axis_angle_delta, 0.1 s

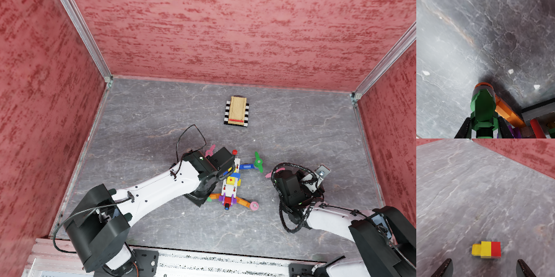R 311 -302 47, 66 -62 -41, -68 -73 1, 57. L 216 85 73, 2 1 -100, 86 -51 1, 25. Camera 25 54 827, 47 3 -88, 8 -100 1

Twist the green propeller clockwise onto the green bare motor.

right position: 0.0 0.0 0.0; rotation: -0.58 -0.61 -0.54 0.2; gripper: 5.9
left position: 0.0 -0.1 -1.1; rotation: -0.61 0.80 0.00 0.5; gripper: 1.3
